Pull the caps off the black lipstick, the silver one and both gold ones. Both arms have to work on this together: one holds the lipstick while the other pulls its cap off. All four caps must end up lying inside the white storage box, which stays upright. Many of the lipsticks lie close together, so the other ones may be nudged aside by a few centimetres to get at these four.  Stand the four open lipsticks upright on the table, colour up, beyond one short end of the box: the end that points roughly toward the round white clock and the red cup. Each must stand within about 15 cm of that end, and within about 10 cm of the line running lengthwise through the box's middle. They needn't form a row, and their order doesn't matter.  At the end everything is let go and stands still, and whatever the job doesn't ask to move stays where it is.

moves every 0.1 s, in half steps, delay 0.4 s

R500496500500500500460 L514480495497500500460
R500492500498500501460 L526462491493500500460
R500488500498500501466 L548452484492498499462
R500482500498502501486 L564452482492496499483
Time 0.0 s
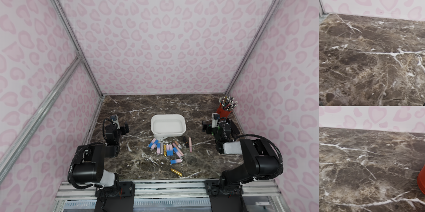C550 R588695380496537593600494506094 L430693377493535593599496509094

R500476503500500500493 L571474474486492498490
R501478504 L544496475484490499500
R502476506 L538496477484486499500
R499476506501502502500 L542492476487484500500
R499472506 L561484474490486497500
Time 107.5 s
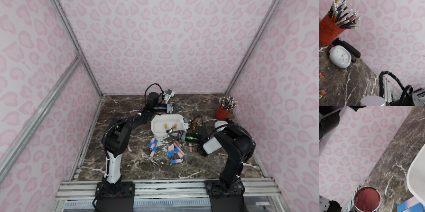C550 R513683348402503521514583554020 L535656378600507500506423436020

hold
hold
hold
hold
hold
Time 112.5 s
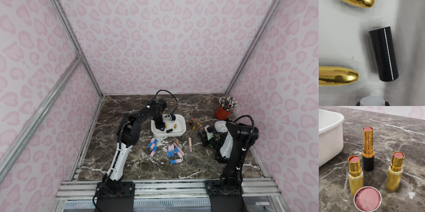C550 R573713368451530581585499552020 L506711372528595484514480403020

R501504494496502501519 L498496501500500500518
R501498494496502501519 L498494501500500500518
R499496496496502501517 L498474504500500500516
R500488500 L496454505
R507480492 L496426508
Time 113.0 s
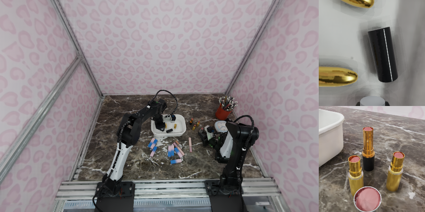C550 R573713368451531581585499552021 L506711372528595484515479403020

R513472480 L494406509
R518464477 L494396505
R528434461507500502500 L490376500
R534408452511496502500 L488364497
R526402458513494500500 L484404492
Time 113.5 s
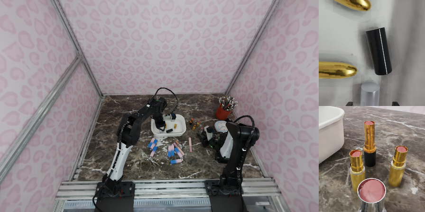C550 R573715367451534580585500552038 L507706372528595484515479403037

R509428466508490501500 L478456481491502504500
R493468470495488504500 L474498472485502506500
R491488472489490506500 L481506482489502506500
R496480481495494504500 L488502494
R499472488502494503500 L492500499
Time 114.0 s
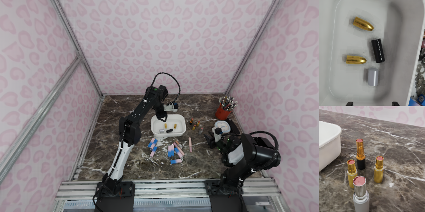C550 R581701360455530584588497548038 L508683375531595489514484402037

R500468493506494501500 L494500502
R502464496508496501500 L497498502
R502456499510496500500
R502456503512496499500 L502494499
R500460507512494499500 L500492497
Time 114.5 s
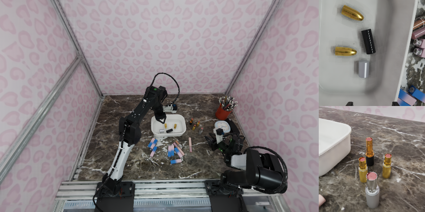C550 R581700355452535580586503550038 L506683372528595484515479403037

R499466508512494499500 L500494497
R500468510513496498500 L500494497
R501464512516496498500 L500494497
R501462512516496498500 L499494496
R501464512516496498500 L499496496
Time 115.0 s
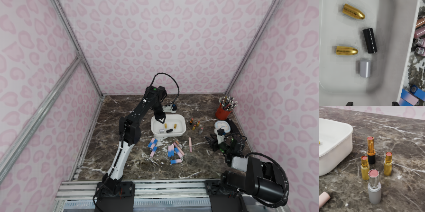C550 R581699353452537580586505550038 L505684373528595484514479403037

R500470510513498498500 L499496496
R502484506509498498500 L499496496
R502492503 L499496496
R501496502 L499496496
L499496496
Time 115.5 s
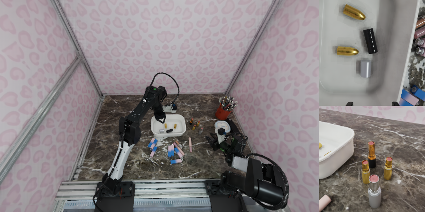C550 R581696354451534580586503552038 L505684373528595484514480403037

L499496496
L499496496
L499496496
L499496496
L499496496
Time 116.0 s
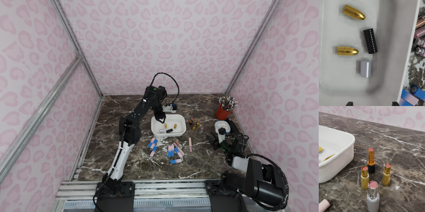C550 R581694354450531581585500552038 L505684373528595484514480403037

L499498496
L499498496
L499498496
L498498494
L498500494
L496502495
L496502495
L496502495
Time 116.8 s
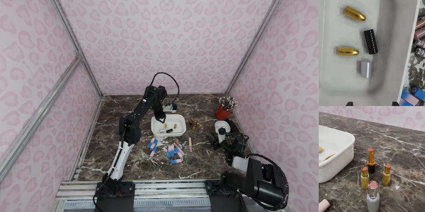C550 R581694354450531581585501552038 L506683373528595485514480403037

L498502494
L498502494
L496500495
L498498497
L498498497
L499498496
L498498497
L499496498
L499496498
L499496498
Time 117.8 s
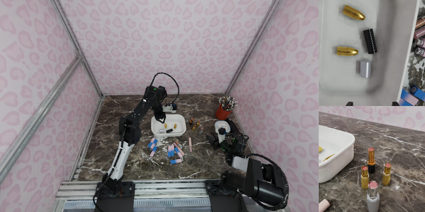C550 R581694354450531581585501552038 L506684373528595484514479403037

L499496498
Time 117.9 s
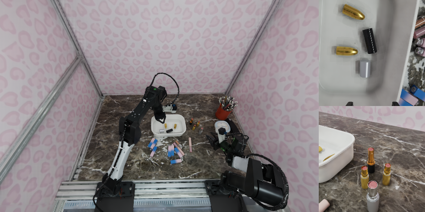C550 R581695354450531581585501552038 L505684373528595484514479403037

done
